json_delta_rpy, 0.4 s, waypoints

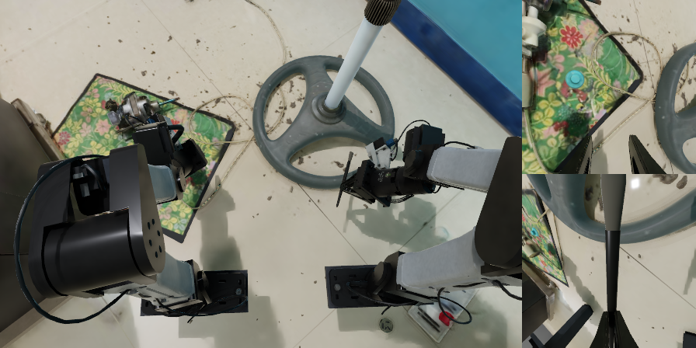R 214 -153 152, 12 56 -82, -37 -75 -56, 6. L 312 208 141, 55 -13 -83, 35 -87 36, 36. Camera 60 64 859, 26 -3 -96, -4 -100 2

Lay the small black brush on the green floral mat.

{"right": {"position": {"x": 2.5, "y": 70.0, "z": 30.0}, "rotation": {"roll": 12.0, "pitch": -5.5, "yaw": 5.4}, "grip": 0.00}, "left": {"position": {"x": -1.1, "y": -30.0, "z": 50.0}, "rotation": {"roll": -17.4, "pitch": -2.1, "yaw": -15.8}}}
